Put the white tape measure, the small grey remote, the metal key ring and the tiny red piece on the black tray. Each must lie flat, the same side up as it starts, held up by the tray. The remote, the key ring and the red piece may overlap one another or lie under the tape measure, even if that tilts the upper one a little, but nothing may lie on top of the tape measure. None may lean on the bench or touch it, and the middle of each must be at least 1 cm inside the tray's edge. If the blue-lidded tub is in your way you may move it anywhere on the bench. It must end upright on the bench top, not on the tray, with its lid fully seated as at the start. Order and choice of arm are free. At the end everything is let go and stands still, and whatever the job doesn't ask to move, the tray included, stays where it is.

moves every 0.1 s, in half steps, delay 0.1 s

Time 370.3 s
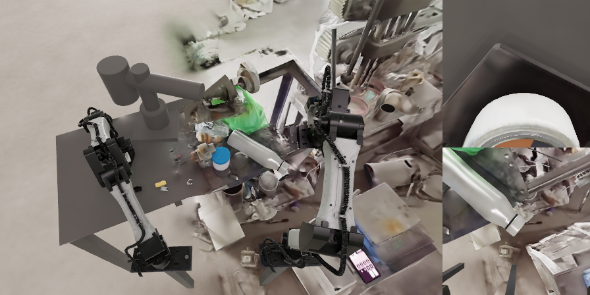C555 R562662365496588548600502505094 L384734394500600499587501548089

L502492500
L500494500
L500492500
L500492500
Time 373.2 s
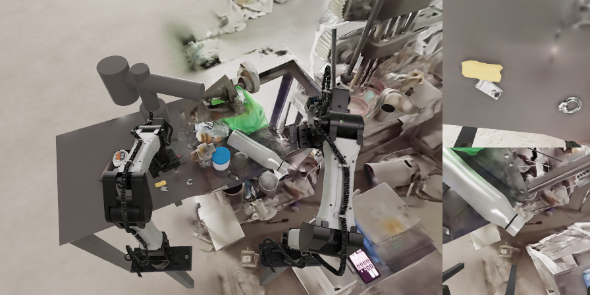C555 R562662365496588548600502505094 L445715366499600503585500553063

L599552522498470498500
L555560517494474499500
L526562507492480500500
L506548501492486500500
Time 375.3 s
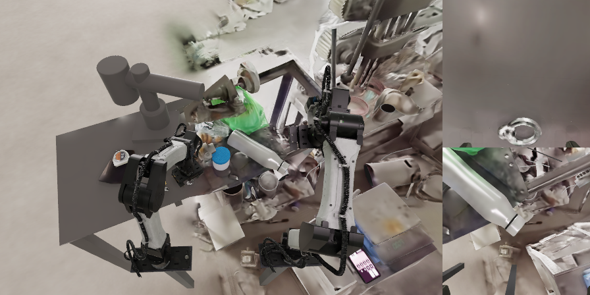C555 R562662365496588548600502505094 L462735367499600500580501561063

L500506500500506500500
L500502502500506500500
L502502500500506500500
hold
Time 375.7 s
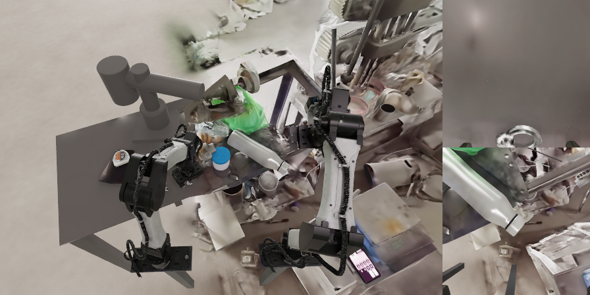C555 R562662365496588548600502505094 L462736367499600500580501560063

L500506502
L500512502
L500512500
L500510498
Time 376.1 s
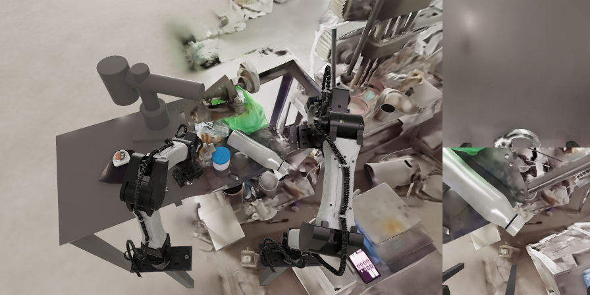C555 R562662365496588548600502505094 L462737367499600500581501559063

L500506498500502500460
L500504498500502500460
L499504494500502500460
L497498495498502502470
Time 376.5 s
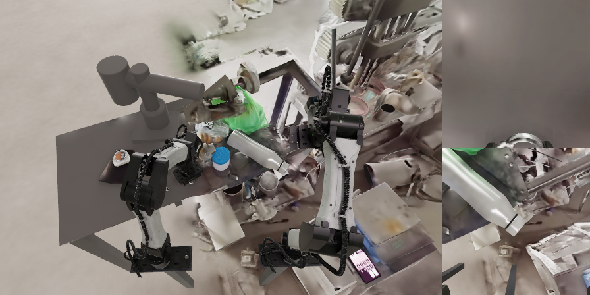C555 R562662365496588548600502505094 L462738367499600500581500559031

L497498495498502502471
L497498495498502502471
L497498495
L497498495
L499498494
L499498494
L499498494
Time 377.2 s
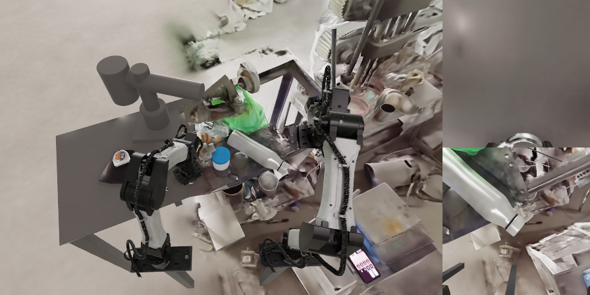C555 R562662365496588548600502505094 L462738367499600500581500558031

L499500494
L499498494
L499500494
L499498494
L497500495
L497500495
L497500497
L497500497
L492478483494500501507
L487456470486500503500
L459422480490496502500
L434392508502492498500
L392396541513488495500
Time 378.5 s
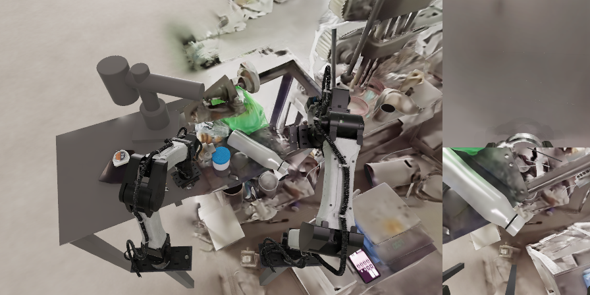C555 R562662365496588548600502505094 L459734361497600491582508557030

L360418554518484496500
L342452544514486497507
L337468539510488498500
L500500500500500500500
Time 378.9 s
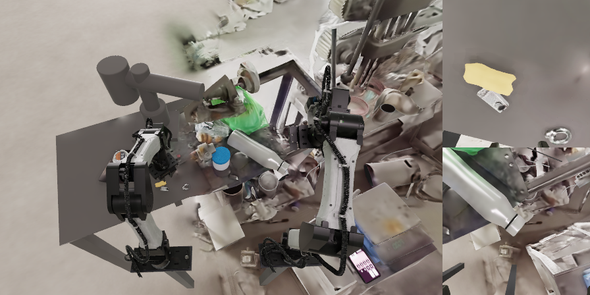C555 R562662365496588548600502505094 L437724365500600494574504568025

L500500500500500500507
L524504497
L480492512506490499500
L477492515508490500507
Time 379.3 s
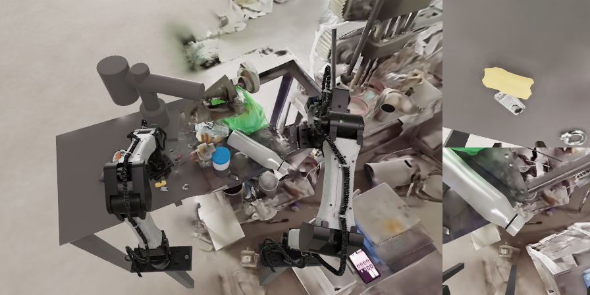C555 R562662365496588548600502505094 L435724363500600491575506566022

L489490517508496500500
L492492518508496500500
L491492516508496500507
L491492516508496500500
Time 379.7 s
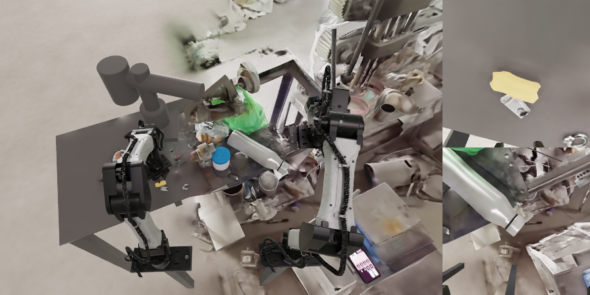C555 R562662365496588548600502505094 L434724363500600491574506567019

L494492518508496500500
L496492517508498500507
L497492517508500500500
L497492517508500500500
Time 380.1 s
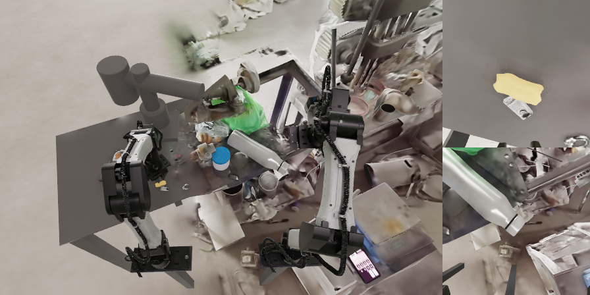C555 R562662365496588548600502505094 L434724363500600491573506568016

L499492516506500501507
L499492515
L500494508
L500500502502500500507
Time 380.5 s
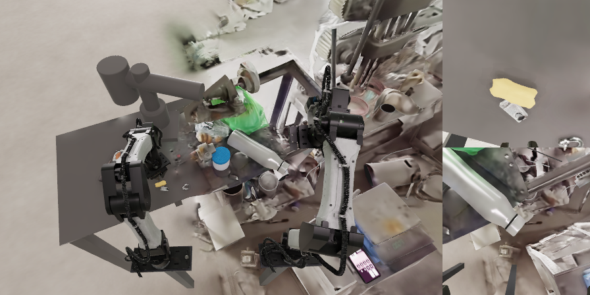C555 R562662365496588548600502505094 L433723365500600494573504568013

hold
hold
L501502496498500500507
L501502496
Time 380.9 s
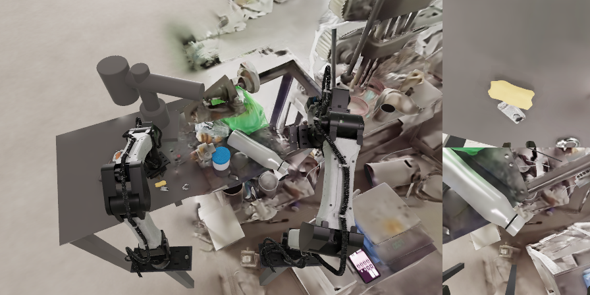C555 R562662365496588548600502505094 L433723365500600495573504568010

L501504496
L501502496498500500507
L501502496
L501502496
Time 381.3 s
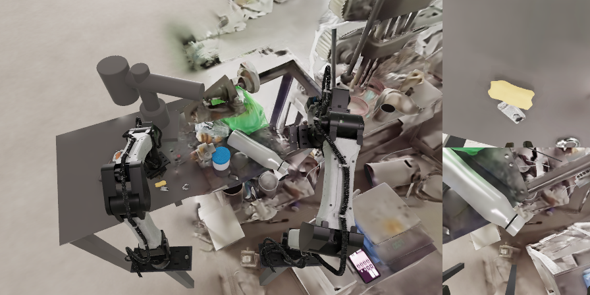C555 R562662365496588548600502505094 L433723365500600495573504568006

L501502496498500498507
L501502496
L501502496
L501502496498500500507
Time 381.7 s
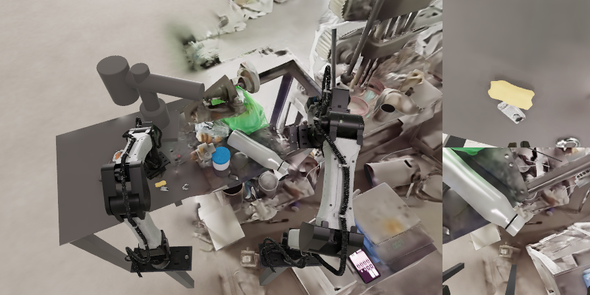C555 R562662365496588548600502505094 L433723365500600495573504568003

L501502496
L501502496
L501502496498500500507
L501502496
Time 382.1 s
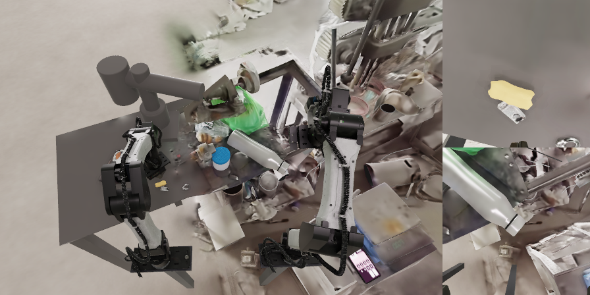C555 R562662365496588548600502505094 L433723365500600495573504568000

L501502496
L501502496
L512500481498494498540
L526496468500486498540
L556488445502466500532
L586478435504450501511
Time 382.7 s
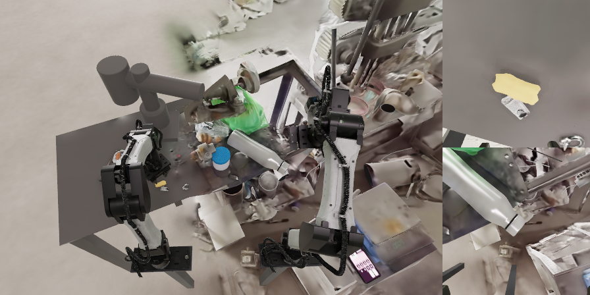C555 R562662365496588548600502505094 L435723362500600494570505572042

L610474468509436502512
L617478504510424500507
L596506527508432498500
L574526539508440498500
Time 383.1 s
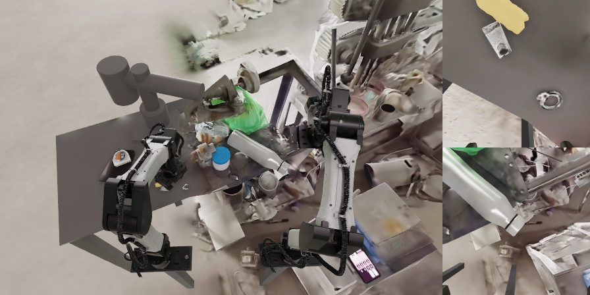C555 R562662365496588548600502505094 L452720356499600498552502586056

L540534536506458499500
L522536526502474500500
L512522518503486497500
L509518512502492498500
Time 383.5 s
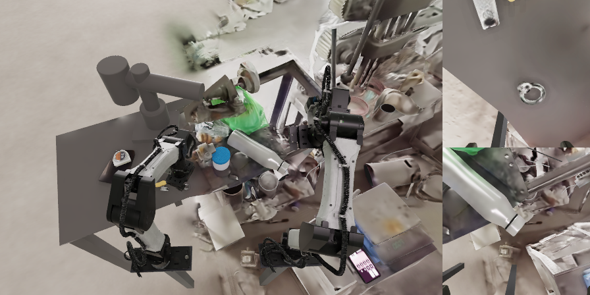C555 R562662365496588548600502505094 L458723359499600499534502594056

L508516509
L508516507
L507516505
L505516505
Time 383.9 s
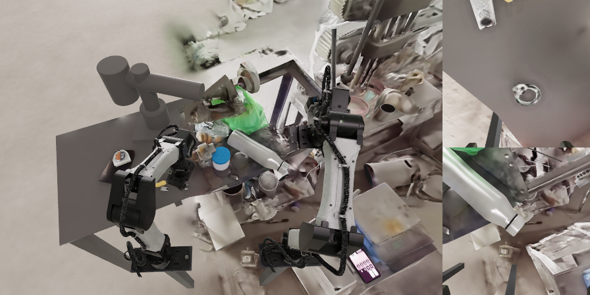C555 R562662365496588548600502505094 L458723359499600500531501595056

L505514503
L504508501
L504504501
hold
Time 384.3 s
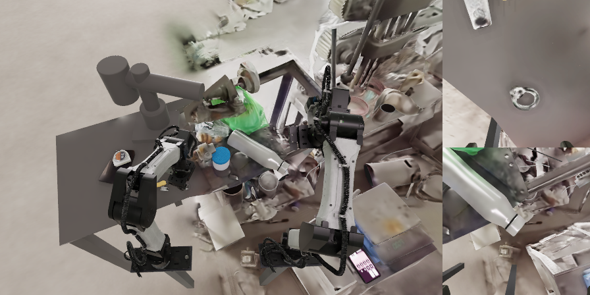C555 R562662365496588548600502505094 L458725360499600499531501595056

hold
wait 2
L500512510502476500500
L501526522506452499500
L501542522506442499500
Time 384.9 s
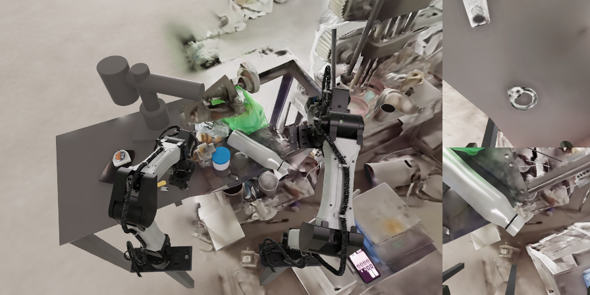C555 R562662365496588548600502505094 L459726360499600499527501596056

L500550518504440499500
L499544513502456500500
L498534509502472502500
L495522505502486502500
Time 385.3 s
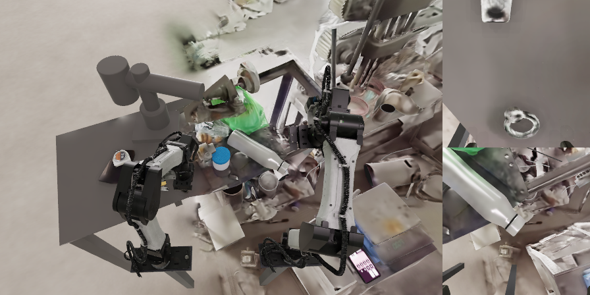C555 R562662365496588548600502505094 L459734361499600498503502600056

L494516501500492502500
L496510501
L496506501
hold
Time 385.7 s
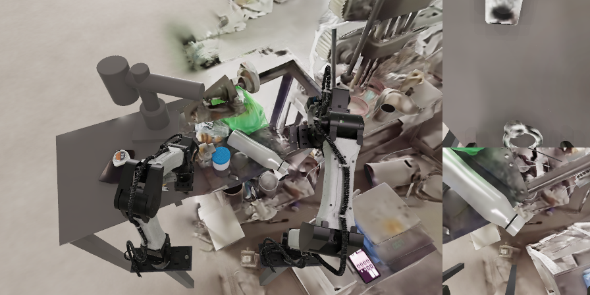C555 R562662365496588548600502505094 L459737361499600498498502600056

hold
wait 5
L496504501
L495508503502500500500
L496510501
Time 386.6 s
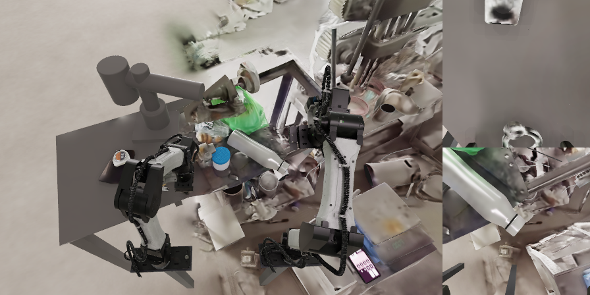C555 R562662365496588548600502505094 L459737361499600498498502600056

L496508501500502500500
L496506501500502500460
L496506501500502500460
L495506497498502500463
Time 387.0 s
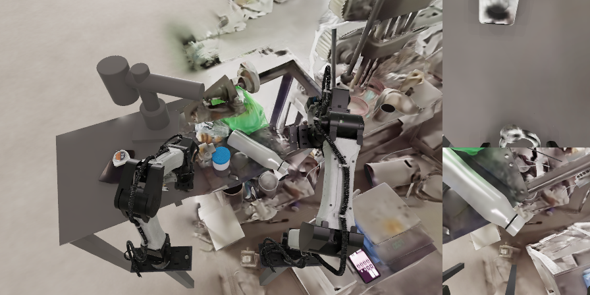C555 R562662365496588548600502505094 L459738362499600500498500600031

L495506495498502500476
L495506495498500500476
L495506495498500500476
L497506495
L495506495
L495506495
L497506495
L497506495
L495506495
L495506495
L497506495
L497504495
L495506495
L497506495
L497504495
L495504495
L492484481490500502507
L487464466484502503500
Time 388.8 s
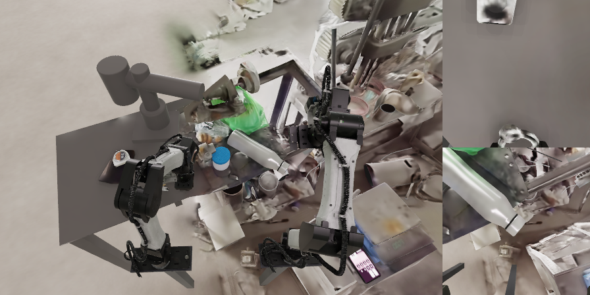C555 R562662365496588548600502505094 L459738362499600500498500600025

L460430474486504503500
L433396492490506502500
L393392525503512497500
L368406541511520496500
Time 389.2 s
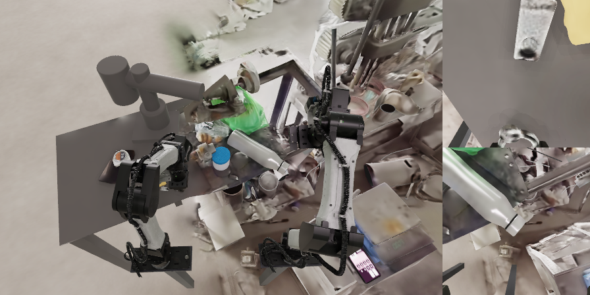C555 R562662365496588548600502505094 L452732360498600493496507600025

L349438530508528498500
L348454526504536499500
L349464528502542500500
L347470531500542498500
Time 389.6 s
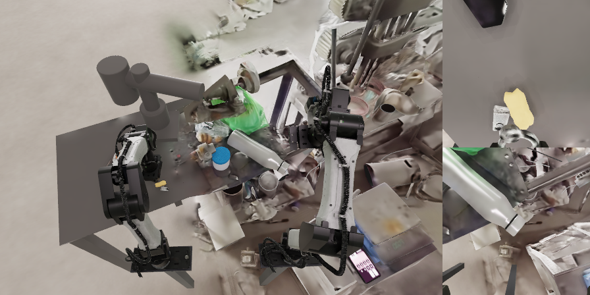C555 R562662365496588548600502505094 L426724366500600498500502600025

L345478533500542500500
L344480537502540502500
L365502537505536505500
L383522535508532507500
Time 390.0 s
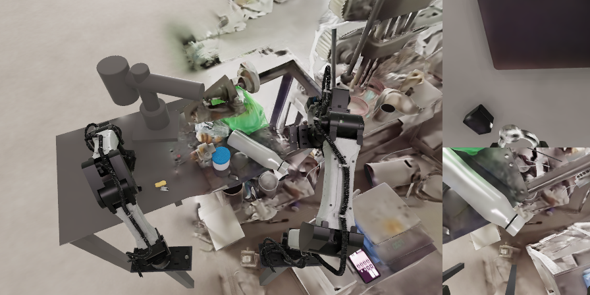C555 R562662365496588548600502505094 L399725371500600498512502599025

L427536524505526505500
L452540526508518507500
L474524524508512507500
L485514517505508505500
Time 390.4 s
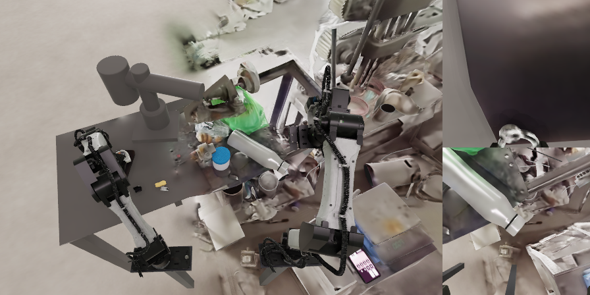C555 R562662365496588548600502505094 L389733372502600497521503598025

L492508510503506503500
L493504506
L493500506503504503516
L493498508503504503516
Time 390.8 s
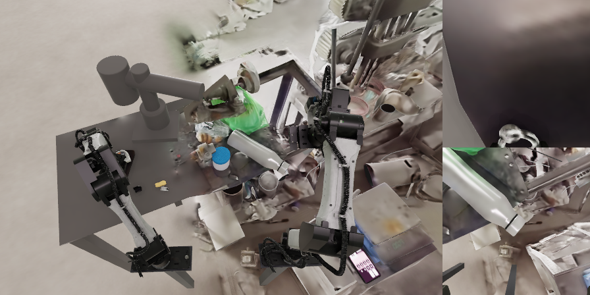C555 R562662365496588548600502505094 L389734373501600498523502597028

L493498508503502503510
L491496508
L493496508
L493496506
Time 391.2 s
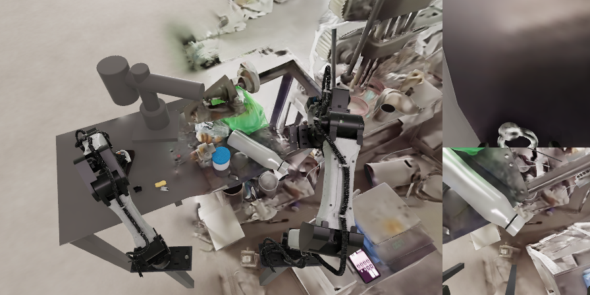C555 R562662365496588548600502505094 L388735373501600498523502597040

L495496505
L495496503
L495496503
L497496503
L497496503
L497496503
L497496503
L497496503
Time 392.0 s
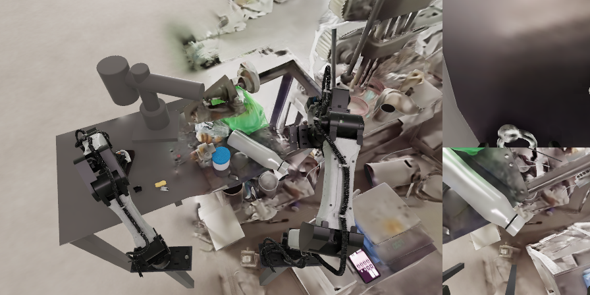C555 R562662365496588548600502505094 L388735373500600498524502597040

L497496503
L497496503
L498496502
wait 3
L505480493498500498500
L511462483493500495500
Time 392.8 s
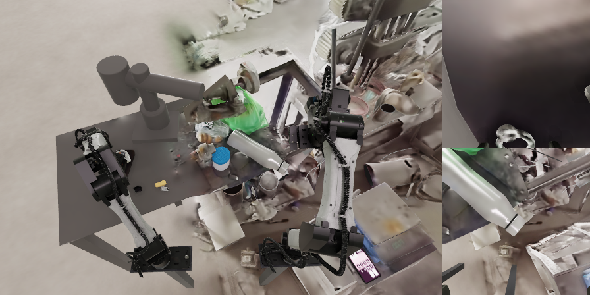C555 R562662365496588548600502505094 L388734374500600499524501597040

L525428474496502499500
L539400463497506503500
L573400439502510508505
L600410421505516513505
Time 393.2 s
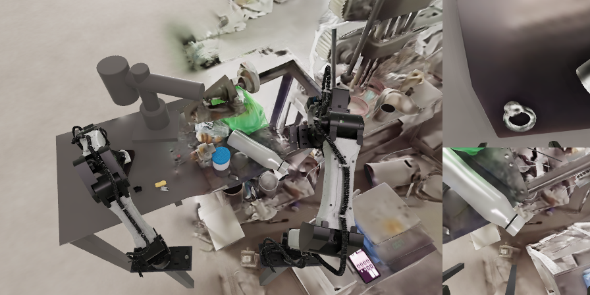C555 R562662365496588548600502505094 L388726372498600499524501597041

L640444407501520512510
L653470412498522511508
L655484440500518510510
L654486463504514511506
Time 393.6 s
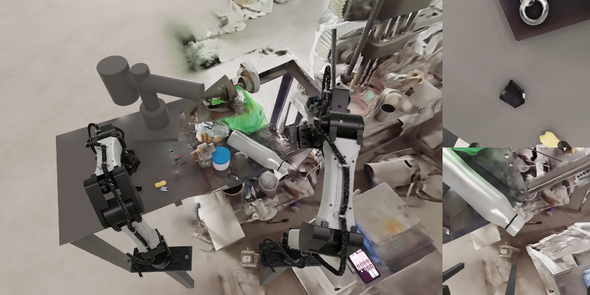C555 R562662365496588548600502505094 L410715361491600503537501593053

L643500488508508509500
L631518499509502506500
L586546500507494505500
L549564502507490503500
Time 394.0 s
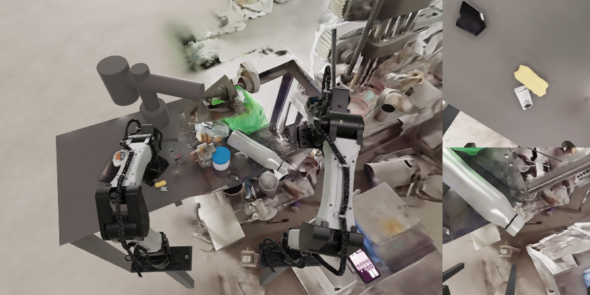C555 R562662365496588548600502505094 L434715360488599507549500587058

L514560491502488502500
L500554482496490501500
L499536484496492501500
L501524485496496501500
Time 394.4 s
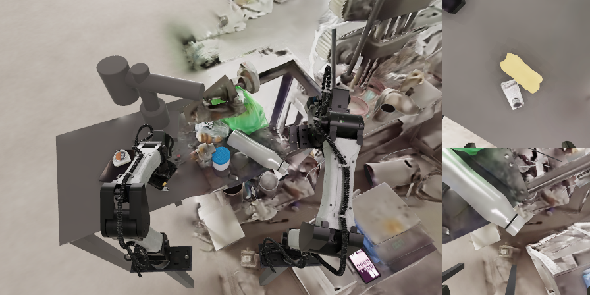C555 R562662365496588548600502505094 L438722360488599507547499588058

L501518487
L501516485
L501516484
L501516484
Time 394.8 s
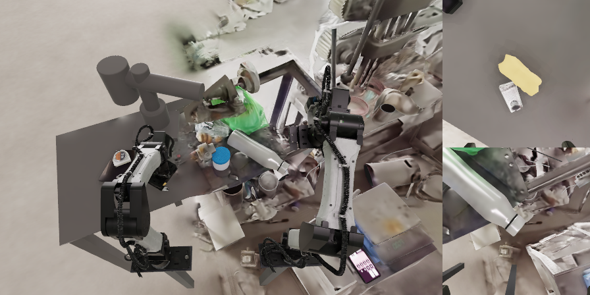C555 R562662365496588548600502505094 L438723360488599508546499589058

L501514485
L500508492
L499504496
hold
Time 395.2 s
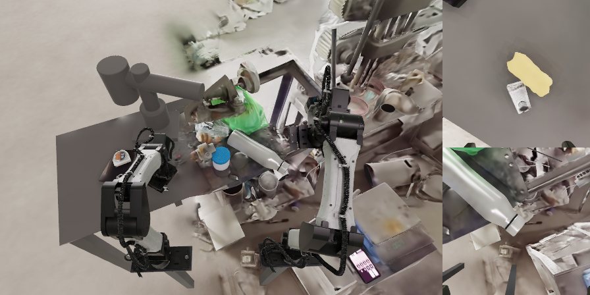C555 R562662365496588548600502505094 L438725358487599506545501589058

hold
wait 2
L498514511504500501500
L496530521508500500500
L494546518506500501500
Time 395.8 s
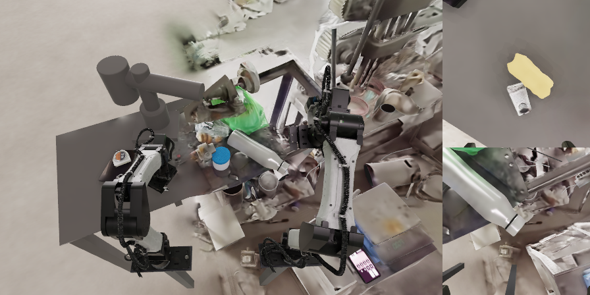C555 R562662365496588548600502505094 L437726358487599506545500589058

L493552516
L494542511504500499500
L494532509504500499500
L493522508502500500500
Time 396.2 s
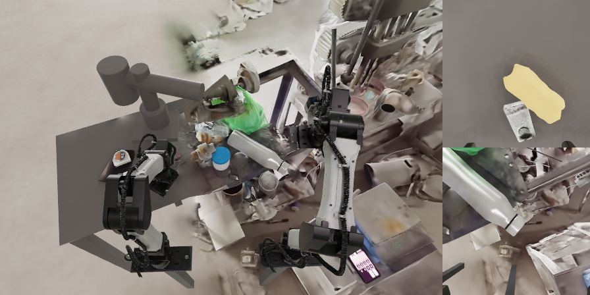C555 R562662365496588548600502505094 L437734359487599506545501589058

L494520501500502500500
L496512501
L496506501
L495502503
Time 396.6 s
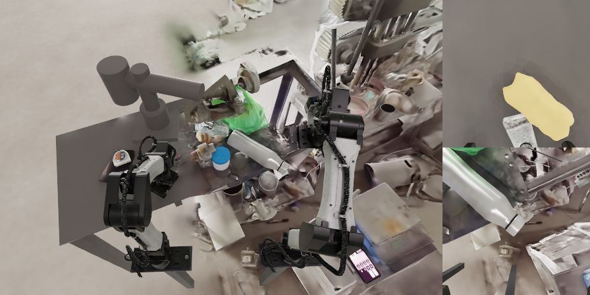C555 R562662365496588548600502505094 L437737358487599506544501590058

L495502503
L496502501
hold
hold
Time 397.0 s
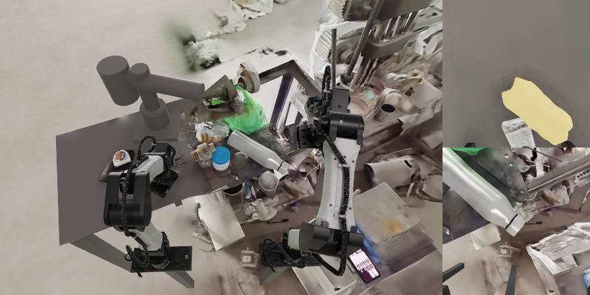C555 R562662365496588548600502505094 L436737359487599506544500590058

hold
hold
L500502500
L500502500500500500460
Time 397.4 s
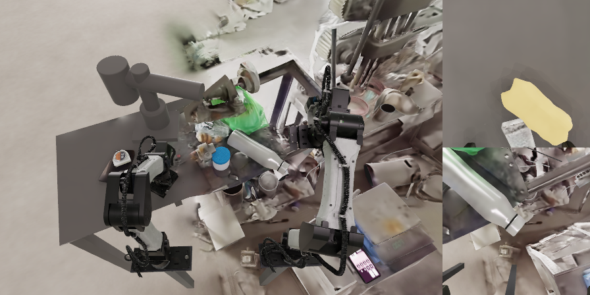C555 R562662365496588548600502505094 L436737359487599506545500589058

L500502500500500500460
L500500500500500500461
L500500500500500500481
L500500500500500500487
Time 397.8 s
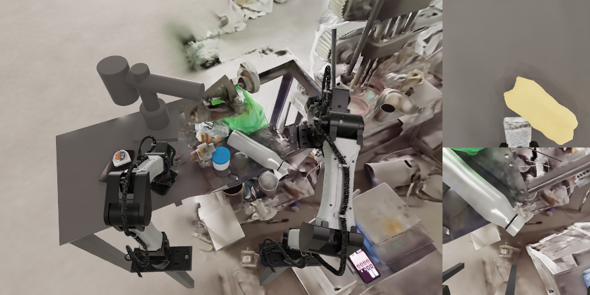C555 R562662365496588548600502505094 L436738359487599506545501589014

L500500500500500500487
L500500500500500500487
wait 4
L502478479494500499507
L503458458487500499500
L472424475489506498500
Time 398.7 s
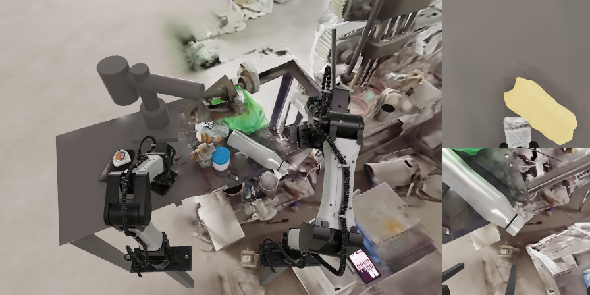C555 R562662365496588548600502505094 L436737358487599505545502589014

L439392503497514495500
L389396544507528494500
L363418560511544494500
L353452550505558495500
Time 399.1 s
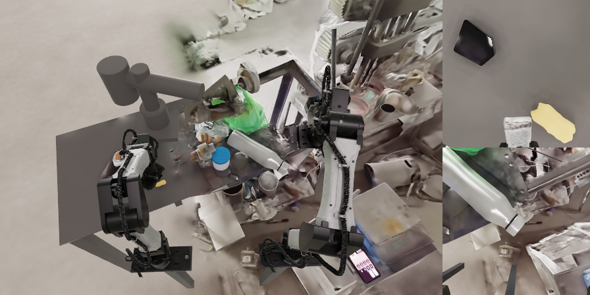C555 R562662365496588548600502505094 L422725360486599506547501588014

L356476545498566492500
L357486547498570492500
L354482552503570495500
L366498553506564499500
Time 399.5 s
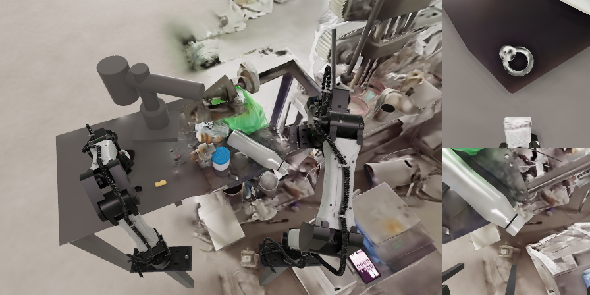C555 R562662365496588548600502505094 L393723366488599507565503576014

L380516552508556500500
L429540540506542499500
L462548535508530498500
L491536526508520498500
